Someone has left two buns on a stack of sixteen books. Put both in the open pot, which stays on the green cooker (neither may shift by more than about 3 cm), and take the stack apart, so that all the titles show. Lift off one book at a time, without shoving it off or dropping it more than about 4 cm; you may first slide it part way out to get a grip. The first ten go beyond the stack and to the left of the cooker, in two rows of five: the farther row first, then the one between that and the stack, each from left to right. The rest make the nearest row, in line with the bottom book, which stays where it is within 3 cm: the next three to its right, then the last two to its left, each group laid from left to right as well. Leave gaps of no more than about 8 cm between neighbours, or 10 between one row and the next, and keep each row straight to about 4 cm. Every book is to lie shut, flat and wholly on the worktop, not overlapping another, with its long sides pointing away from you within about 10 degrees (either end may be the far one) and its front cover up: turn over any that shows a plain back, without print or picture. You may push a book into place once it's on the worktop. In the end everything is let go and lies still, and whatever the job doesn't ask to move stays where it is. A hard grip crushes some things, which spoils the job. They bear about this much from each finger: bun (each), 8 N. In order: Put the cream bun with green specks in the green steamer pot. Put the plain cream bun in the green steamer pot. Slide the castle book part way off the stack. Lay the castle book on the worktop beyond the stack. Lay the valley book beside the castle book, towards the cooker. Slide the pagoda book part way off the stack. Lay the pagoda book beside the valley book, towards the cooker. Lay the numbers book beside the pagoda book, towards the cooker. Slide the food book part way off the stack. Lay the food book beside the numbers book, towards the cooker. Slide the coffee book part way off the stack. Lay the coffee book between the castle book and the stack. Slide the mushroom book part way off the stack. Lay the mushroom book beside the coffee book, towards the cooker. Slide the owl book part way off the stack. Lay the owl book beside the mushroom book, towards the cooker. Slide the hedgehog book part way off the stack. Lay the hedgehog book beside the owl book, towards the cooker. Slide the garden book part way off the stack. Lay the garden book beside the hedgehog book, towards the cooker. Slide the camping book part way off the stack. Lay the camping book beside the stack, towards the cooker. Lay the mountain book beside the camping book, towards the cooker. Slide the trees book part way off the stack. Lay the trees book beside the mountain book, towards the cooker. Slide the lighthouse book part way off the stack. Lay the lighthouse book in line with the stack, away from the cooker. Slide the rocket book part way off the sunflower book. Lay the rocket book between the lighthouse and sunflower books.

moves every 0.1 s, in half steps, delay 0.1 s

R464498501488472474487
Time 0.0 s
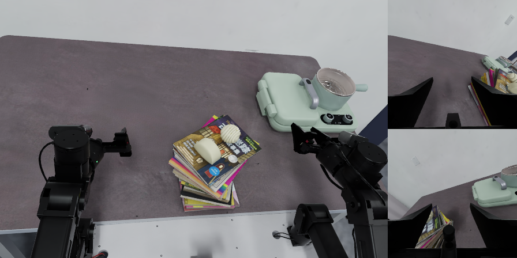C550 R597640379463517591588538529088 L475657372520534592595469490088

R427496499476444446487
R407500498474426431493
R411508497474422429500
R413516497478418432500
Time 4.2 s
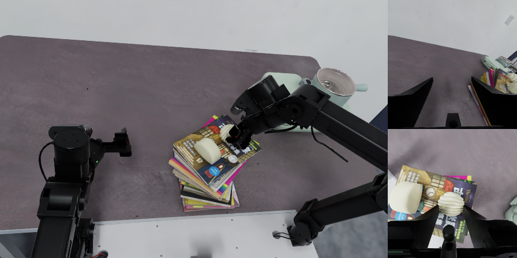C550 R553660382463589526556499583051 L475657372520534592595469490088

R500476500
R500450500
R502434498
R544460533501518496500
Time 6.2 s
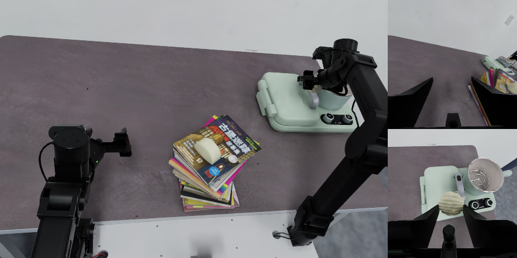C550 R629658443511583555599488499051 L475657372520534592595469490088

R611504583525528506500
R611506583525526506500
R611506581527526506500
R595504569525522506500
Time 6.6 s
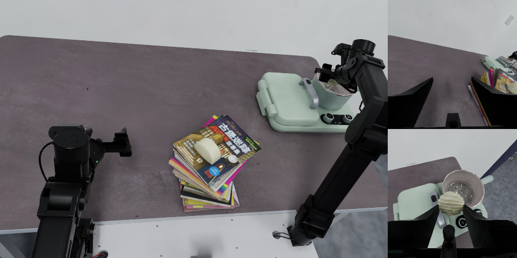C550 R654660460522574563597492475051 L475657372520534592595469490088

R579502556522518503500
R541498534514508502500
R516496516508502501500
R501496508
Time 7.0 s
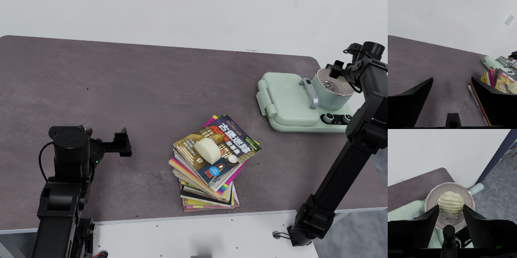C550 R667661468528568568594497465051 L475657372520534592595469490088

R499498506
R499498504
R499500504
hold
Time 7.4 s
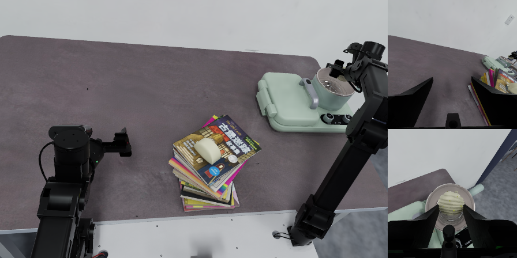C550 R667660468528567569594497465051 L475657372520534592595469490088

hold
hold
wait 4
R506506525496500501500
R511512548491500503500
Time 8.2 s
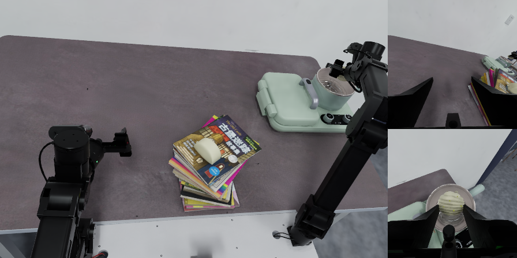C550 R667660470527566570594498465051 L475657372520534592595469490088

R510530552487500504500
R505542545485500506500
R502556527485498506500
R499566510485498504500
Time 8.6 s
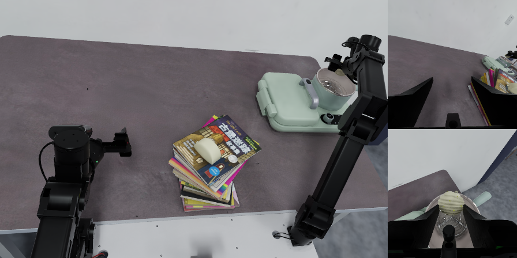C550 R670664480526570567594498466051 L475657372520534592595469490088

R496570501487498504500
R496568499490498502500
R496550499492498501500
R498532502
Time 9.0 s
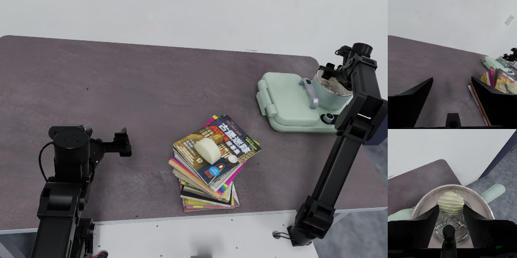C550 R670678481523576561594499466051 L475657372520534592595469490088

R498514502
R498508502
R496506499496498499516
R496504499496498499516
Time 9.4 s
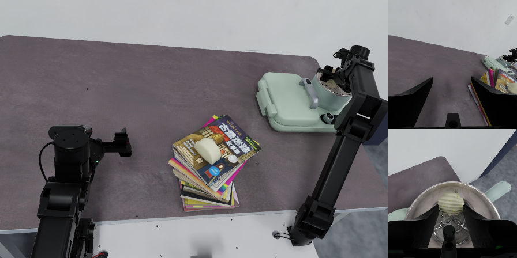C550 R670680481523576560594499466054 L475657372520534592595469490088

R496502497496498499510
R496502497
R496478499504500499500
R498454500509500495500
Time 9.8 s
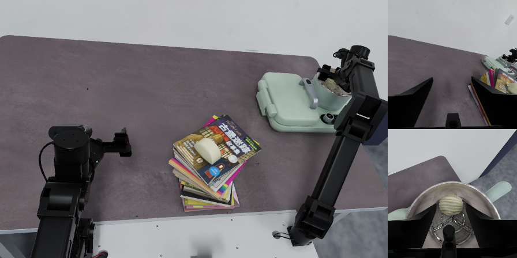C550 R670680481523577560594498466067 L475657372520534592595469490088

R498412502517500492500
R499384504524500489500
R452414471505496495495
R406452438482492497495
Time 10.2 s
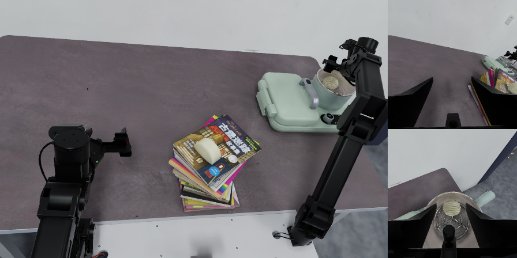C550 R669665480525570567594498466067 L475657372520534592595469490088

R377482419470488500495
R380490411468488499495
R390488407470490498500
R393484405472488496500
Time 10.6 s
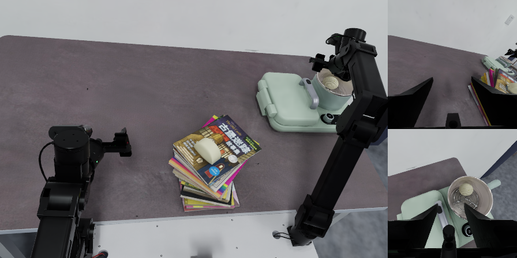C550 R649660469521578559596494474060 L475657372520534592595469490088

R391484405474486496500
R391486405477486494500
R391486403481484495500
R393484403482482495500
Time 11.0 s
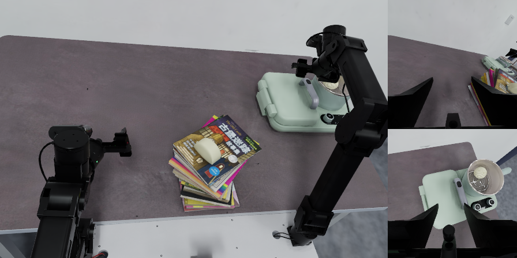C550 R627656452517586548598489486059 L475657372520534592595469490088

R395482404486482496500
R395482402486480496500
R397484402488478496500
R400484400490476497500
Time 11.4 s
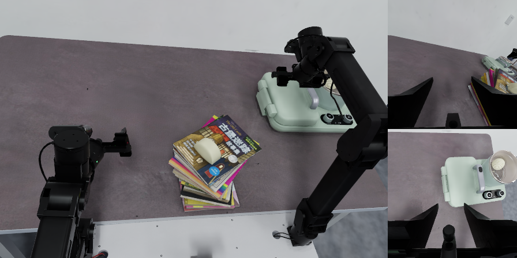C550 R602653432511590543599486504059 L475657372520534592595469490088

R402484398494474499500
R402484398496474501500
R404484399496472501500
R404486399496472501500
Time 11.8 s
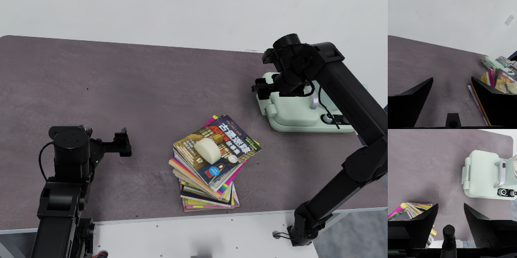C550 R580650414501591541596488525059 L475657372520534592595469490088

R408486397497470504500
R408486395499470506500
R410486396499468508500
R410488396499468508500
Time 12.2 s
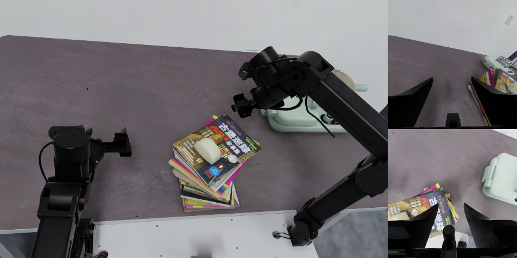C550 R562647396490591539590492543059 L475657372520534592595469490088

R410490396501468508500
R410488396501468510500
R424488416503476509500
R437492432503482507500
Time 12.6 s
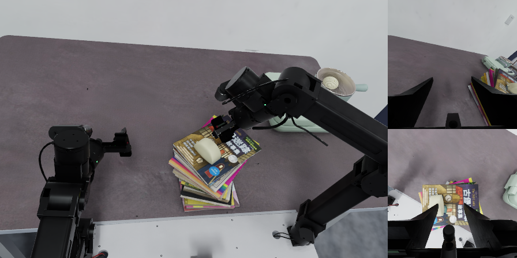C550 R543646375475591534577497564059 L475657372520534592595469490088

R470494467503492505500
R493494493
R505494505
R508494503
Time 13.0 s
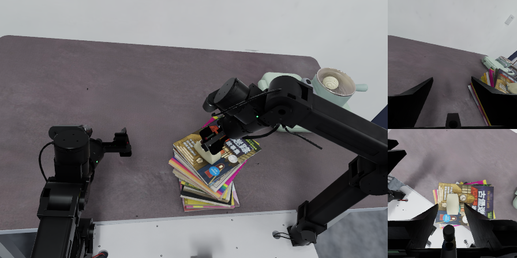C550 R535645366469590532571500571059 L475657372520534592595469490088

R508496503
R508496503
R506498503
R506498501
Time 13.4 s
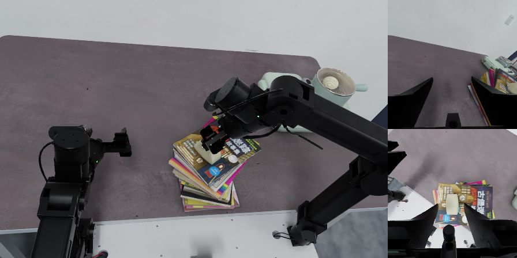C550 R535645366469589533571499570059 L475657372520534592595469490088

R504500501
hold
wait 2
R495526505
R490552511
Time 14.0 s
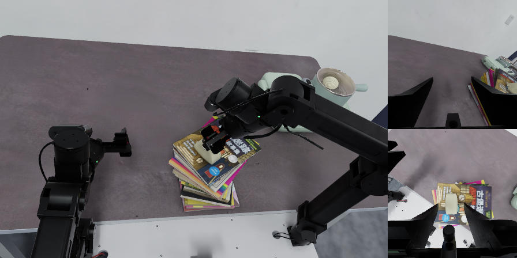C550 R536645366470589533571499570059 L475657372520534592595469490088

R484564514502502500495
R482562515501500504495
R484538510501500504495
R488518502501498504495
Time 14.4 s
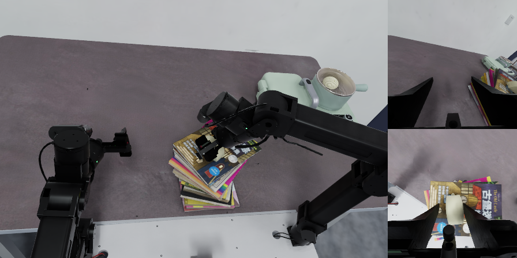C550 R535658369472590534573497568054 L475657372520534592595469490088

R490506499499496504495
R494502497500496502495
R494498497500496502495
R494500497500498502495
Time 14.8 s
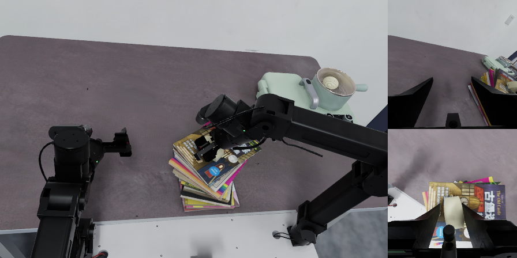C550 R534659369471589534573497568047 L475657372520534592595469490088

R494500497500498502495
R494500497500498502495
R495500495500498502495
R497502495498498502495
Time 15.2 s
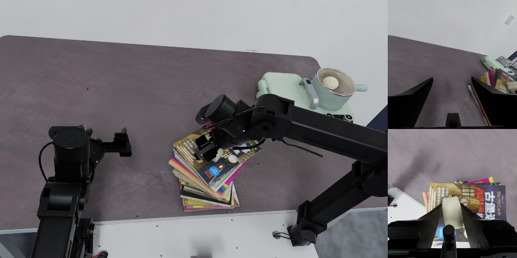C550 R534659369471589534573498568041 L475657372520534592595469490088

R498502498498498500495
R500500500500500500495
R500500500500500500495
R500502502500500500495
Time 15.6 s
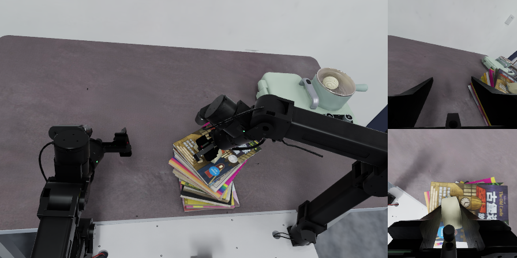C550 R533659369470589533572499569034 L475657372520534592595469490088

R500502500500500500495
R500502500500500500495
R500500500500500500495
R500500500500500500509
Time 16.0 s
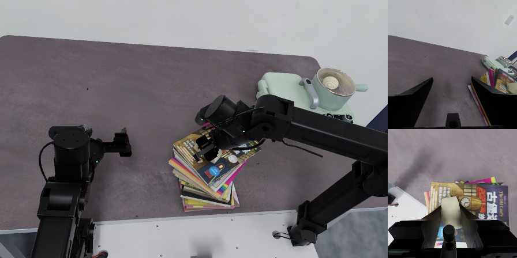C550 R533660369470589533572499569032 L475657372520534592595469490088

R500488500
R500476500
R502452500
R504434501
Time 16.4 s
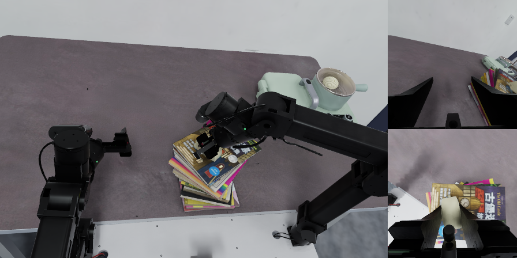C550 R533656369469589534572499569033 L475657372520534592595469490088

R547458537497514491500 L520490499494520513500
R592494574494526485500 L541482498488538527500
R617512596493534481500 L566470494484568540500
R615508596494532483500 L581468488480586550500
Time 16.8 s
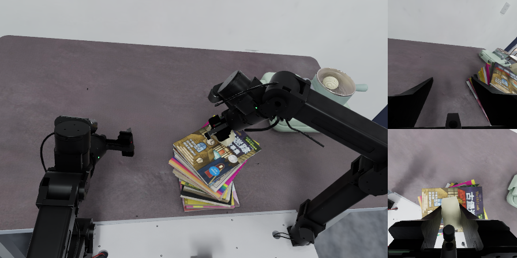C550 R543650379477591535580497560033 L480655372530542586595478477088

R612508589494532485500 L589470485483598546500
R610508589494532487500 L588476481486602542500
R610508589496532489500 L588482479491606535500
R610506589498532490500 L586482476494610529500
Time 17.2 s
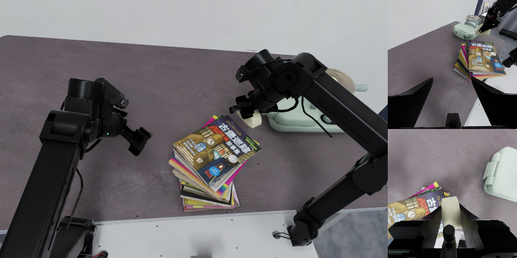C550 R565651399494593536592491539033 L496649370558563552568497427088

R612506587497532491500 L572488476495596519500
R612506587499532494500 L558492476496580514500
R615506586501530496500 L533496481497546506500
R612506587502528498500 L514498486498520500500
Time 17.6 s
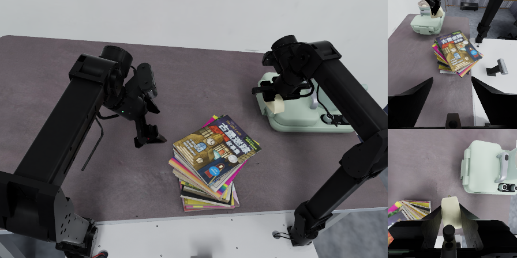C550 R588653417507594534598486517033 L508647368567573514520500402088

R612506587506526501500 L503496490
R612508587508526501500 L505496495
R612508587510524503500 L505496495
R612510587512522504500 L505496495
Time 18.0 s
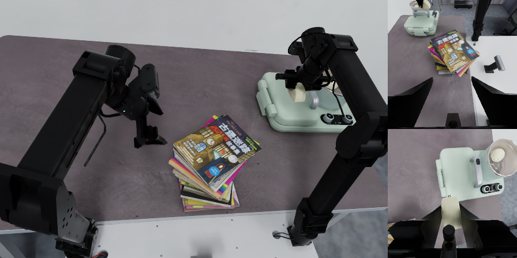C550 R611655434514592535599486497033 L508647367568573510515500401088

R615510586516520504500 L503498496
R615508586518518505500
R614508588521518505500
R614510588523516506500
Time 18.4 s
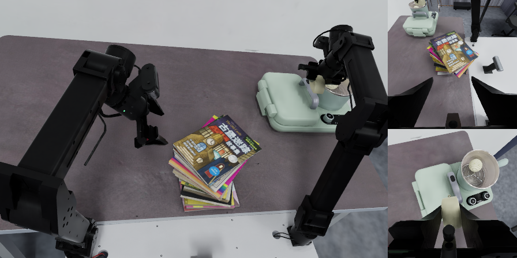C550 R635657450518589542597489480033 L509646367568572509514499401088

R617510586526514504500
R619510586528512502500
R598508573526508502500
R580508560522506501500
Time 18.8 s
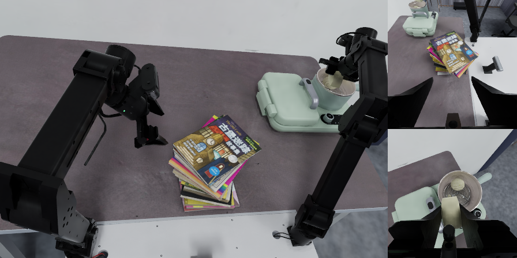C550 R659659465522582553595495468033 L509646367568572509514499401088

R539502536514502502500
R511500518508500501500
R495500507
R495500505
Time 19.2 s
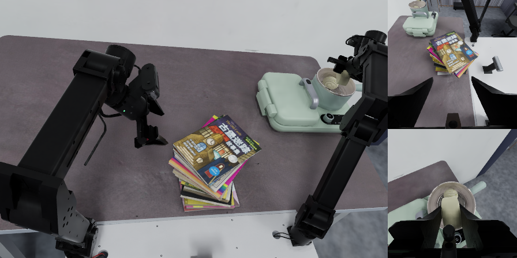C550 R667660470523578558594498466033 L509646367568572509514499401088

R495498505
R495498505
R495498505
hold
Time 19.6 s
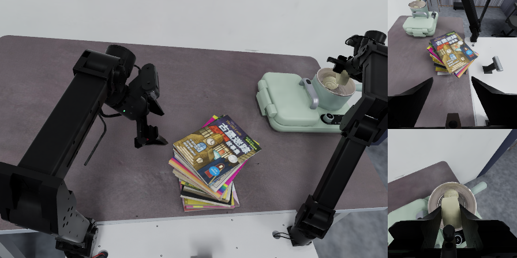C550 R666660471523578559594498466033 L509646367568572509514499401088

hold
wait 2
R503526507494500501500
R506548513489500504500
R505568505485500506500
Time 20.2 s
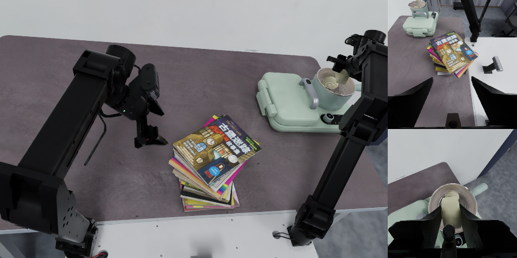C550 R667661472522578559594498466033 L509646367568572509514499401088

R502570498483500506500
R503564496485500504500
R501566494485500506500
R501550494489502504500
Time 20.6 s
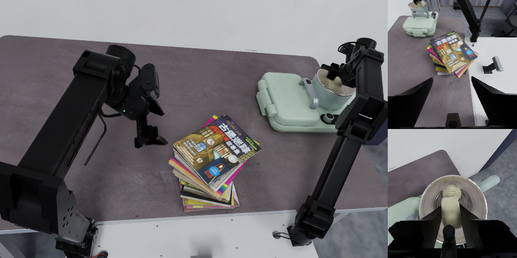C550 R667673473519583552594499467033 L509646367568572509514499401088

R501536494491502503500
R503518496
R503512496
R503508496496500499514
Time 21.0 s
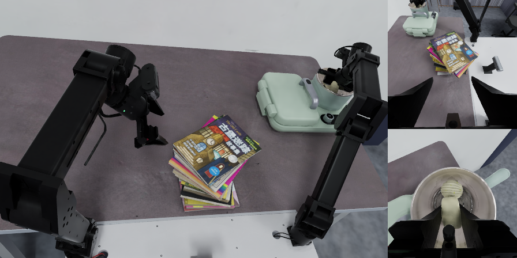C550 R667678473518585549594499467032 L509646367568572509514499401088

R503504496498500500514
R503504496498500500508
R501504496
R503478496502502498500
